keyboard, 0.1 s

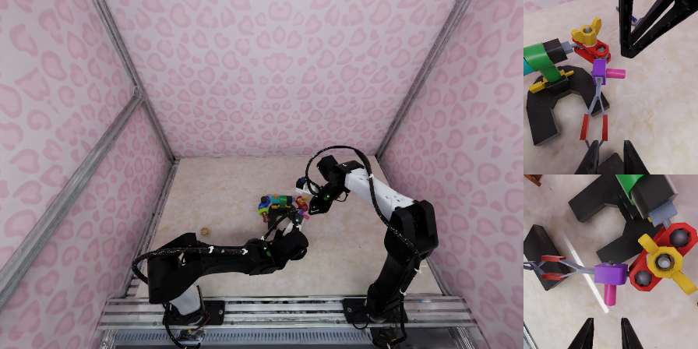R 189 738 454, -37 93 -3, 50 23 84, 23. L 114 754 365, 41 57 72, 87 0 -50, 22. Camera 872, -1 75 66, 100 1 0

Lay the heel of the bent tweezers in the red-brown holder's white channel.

R> x1 L> x1
